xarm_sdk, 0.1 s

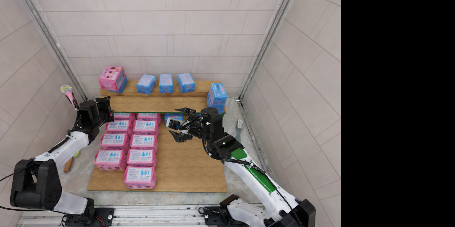R 306 -77 313, 61 74 -30, -68 29 -67, 92. L 478 261 234, 94 -11 -32, -32 0 -95, 81. Camera -105 -59 860, 64 0 -77, -1 -100 -1
right.set_servo_cartesian([305.7, -76.8, 313.3, -114.0, 43.0, -56.2])
right.set_gripper_position(847)
left.set_servo_cartesian([477.5, 261.0, 234.4, -108.4, -1.8, -95.9])
left.set_gripper_position(746)

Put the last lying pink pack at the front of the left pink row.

right.set_servo_cartesian([305.8, -76.9, 313.4, -114.0, 42.9, -56.2])
right.set_gripper_position(848)
left.set_servo_cartesian([503.3, 258.9, 275.4, -93.9, 0.2, -97.3])
left.set_gripper_position(744)
